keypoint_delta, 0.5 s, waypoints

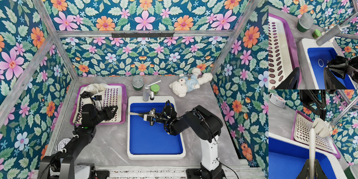R 33 794 435, -97 10 24, 14 -58 80, 9. L -126 727 445, 61 32 73, 72 -61 -33, 45. Camera 892, -1 78 63, 100 1 0

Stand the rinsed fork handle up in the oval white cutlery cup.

R497476508499469506498476488 L539534480531431453551432496
